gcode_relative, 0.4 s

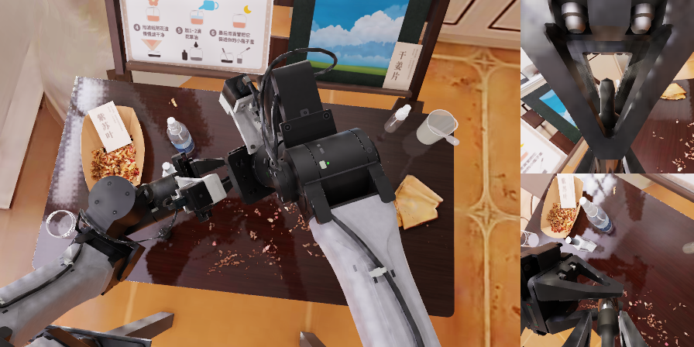R 326 -11 212, 17 45 -88, 60 -75 -26, 27. L 334 -1 178, 54 -84 -3, -78 -49 -39, 21. Camera 179 -53 760, 24 3 -97, 14 -99 0

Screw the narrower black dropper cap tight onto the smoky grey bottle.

T1 G91 G1 X5.8 Y-2.0 Z6.3 A-0.1 B-0.1 C-0.1 S27.2
T2 G91 G1 X0.1 Y-0.1 Z-0.6 A-0.1 B0.2 C0.0 S14.2
